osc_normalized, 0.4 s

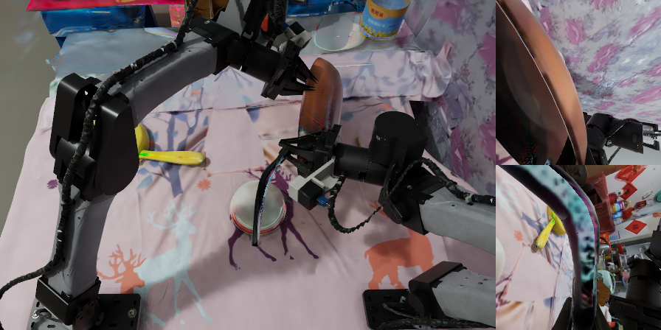R 252 -64 190, 38 90 -20, 32 7 94, 18. L 358 -124 227, -26 -91 -33, -17 -29 94, 4. Camera -78 9 722, 49 -1 -87, -2 -100 0

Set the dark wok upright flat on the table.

[0.005, 0.000, 0.004, 0.016, 0.015, -0.002, -0.18, 0.002, 0.002, -0.011, 0.003, -0.036, -0.002, 1.00]
